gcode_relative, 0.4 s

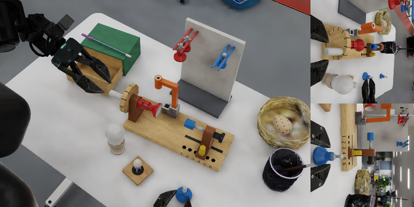R 359 -162 27, 99 8 -9, 8 -100 -1, 34. L 468 184 137, 11 -84 -53, -99 -14 1, 35. Camera 18 -325 967, 47 34 -81, 59 -81 0

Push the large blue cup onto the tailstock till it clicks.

T1 G91 G1 X8.7 Y0.3 Z-1.1 A0.0 B0.0 C0.0 S30.0
T2 G91 G1 X0.0 Y0.0 Z0.0 A0.0 B0.0 C0.0 S36.0
